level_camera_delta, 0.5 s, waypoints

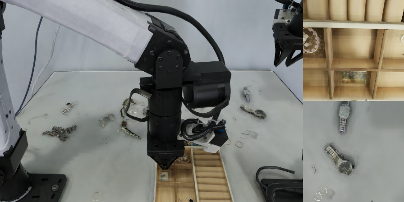R 331 249 499, 1 97 25, 100 0 -3, 24. L 18 366 286, 1 100 -2, -1 -2 -100, 14. Camera 426, -1 59 81, 100 2 0

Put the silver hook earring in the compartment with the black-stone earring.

R500500500500500500501 L543500463504574497498
